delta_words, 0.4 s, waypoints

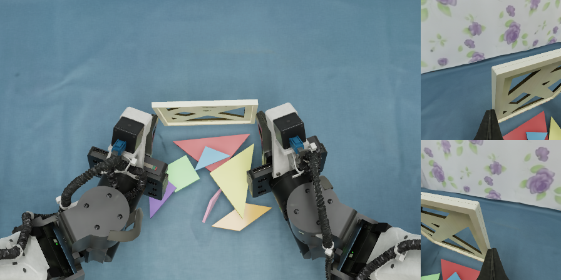R 76 731 254, -35 19 92, 93 -1 36, 0. L -73 734 251, 34 19 92, 94 1 -35, 0. Camera 853, 1 96 30, 100 -1 0

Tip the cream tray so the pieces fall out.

R left 12 up 9 away 5 tipnear 11 ccw 2 tipleft 2 L right 14 up 8 away 6 tipnear 12 cw 2 tipright 3
